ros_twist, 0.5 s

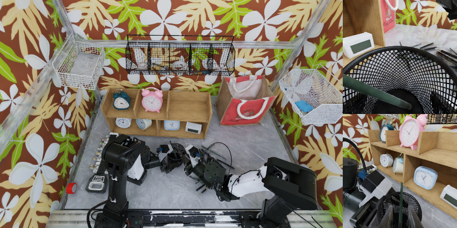R 251 40 148, 77 63 -9, 64 -77 3, 20. L 282 66 46, 34 -92 -19, -94 -35 1, 83. Camera -124 97 872, 64 -1 -77, 0 -100 1

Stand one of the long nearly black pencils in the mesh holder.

right_twist: {linear: {x: -0.067, y: -0.052, z: 0.008}, angular: {x: -0.42, y: 0.07, z: 0.32}}
right_gripper: {position: 0.031}
left_twist: {linear: {x: 0.000, y: 0.000, z: 0.000}, angular: {x: 0.00, y: 0.00, z: 0.00}}
left_gripper: {position: 0.078}
